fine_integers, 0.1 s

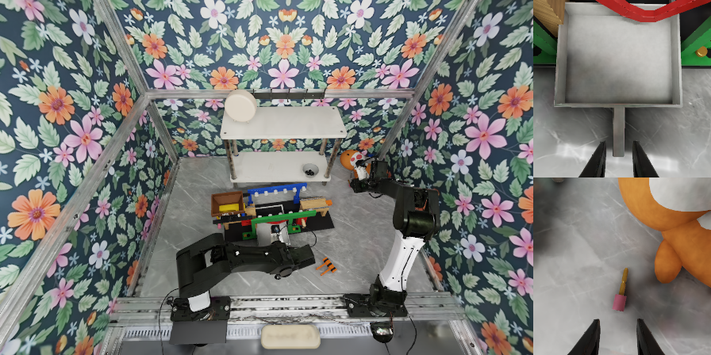R 518 -369 48, 62 12 -78, 17 -98 -1, 32. L 183 36 56, 54 6 -84, 13 -99 1, 25. Camera -125 84 908, 63 -1 -78, -2 -100 0
51824,-36858,4833,-28900,-2471,-10160,3248,18276,3635,5560,-29782,-1910,-8860,2490

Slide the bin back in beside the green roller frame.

51826,-36872,4820,-28916,-2467,-10164,3336,18349,3510,5655,-29732,-1837,-8982,2636
